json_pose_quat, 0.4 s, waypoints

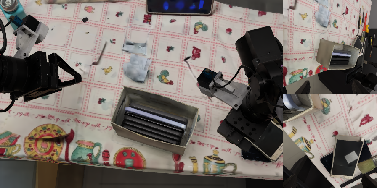R 219 -162 126, 3 7 -100, 81 -58 -2, 90. L 275 184 190, 17 -63 -76, 1 -76 64, 60. Camera 2 -2 861, 35 5 -94, 2 -100 -5
{"right": {"position": [0.219, -0.162, 0.126], "rotation": [0.024, -0.889, -0.456, -0.030], "gripper": 0.090}, "left": {"position": [0.275, 0.184, 0.190], "rotation": [0.341, 0.936, 0.035, 0.078], "gripper": 0.060}}

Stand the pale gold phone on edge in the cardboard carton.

{"right": {"position": [0.209, -0.218, 0.100], "rotation": [0.032, -0.901, -0.428, -0.062], "gripper": 0.091}, "left": {"gripper": 0.059}}
